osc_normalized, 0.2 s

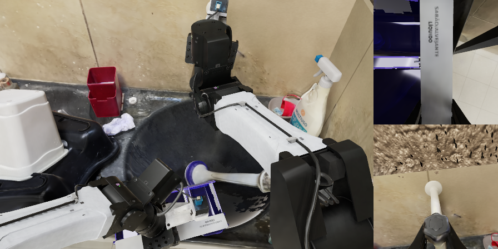R 509 -48 329, 100 -6 -7, -7 -99 -9, 25. L 155 17 36, 12 -36 -93, -94 -34 1, 36. Camera -72 -35 691, 64 6 -76, 9 -100 0

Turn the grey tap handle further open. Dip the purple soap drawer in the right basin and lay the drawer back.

[-0.002, 0.005, 0.000, -0.007, 0.003, -0.189, 1.00, 0.000, 0.000, 0.000, -0.001, 0.005, 0.002, 1.00]
